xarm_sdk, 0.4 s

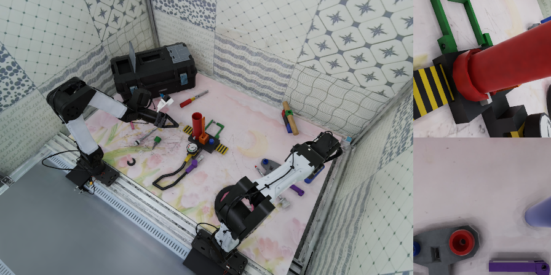R 395 -404 175, 52 5 -85, -12 -99 -13, 54. L 332 132 80, 38 -83 -40, -37 -53 76, 70. Camera -131 -339 964, 46 30 -84, 54 -84 0
right.set_servo_cartesian([395.1, -404.2, 174.8, -171.5, -30.2, -11.0])
right.set_gripper_position(507)
left.set_servo_cartesian([331.6, 131.9, 80.4, 117.4, -30.8, 9.8])
left.set_gripper_position(652)

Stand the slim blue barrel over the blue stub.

right.set_servo_cartesian([417.4, -441.6, 184.3, -174.1, -34.5, -15.3])
right.set_gripper_position(502)
left.set_gripper_position(658)
